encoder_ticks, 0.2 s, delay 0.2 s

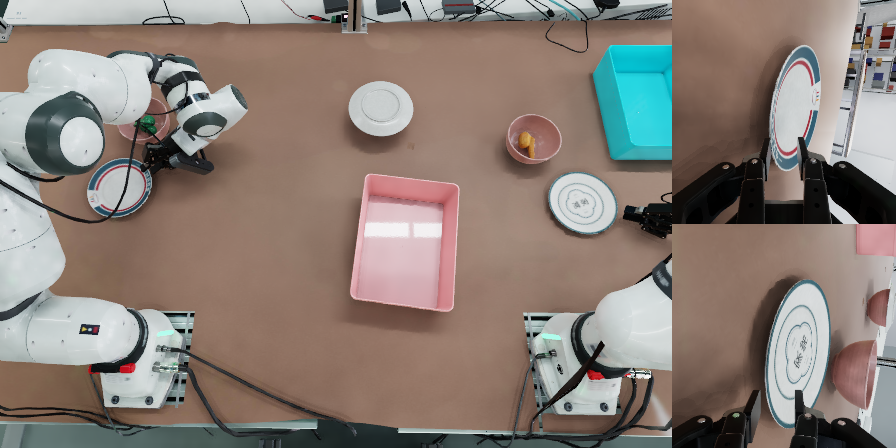R joints -10 43 -51 -134 74 83 92, 320 -716 41, 45 76 -47, 23 42 88, 31. L joints -2 41 -16 -111 52 94 107, 456 572 40, -31 82 -48, -19 44 88, 29. Camera -44 25 1046, 32 2 -95, 1 -100 -2
1935,2542,1468,527,2889,2994,3096,31,2031,2515,1868,784,2642,3112,3261,29

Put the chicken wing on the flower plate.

2230,2365,1199,422,2768,3163,3155,30,2050,2434,1844,749,2585,3150,3171,30
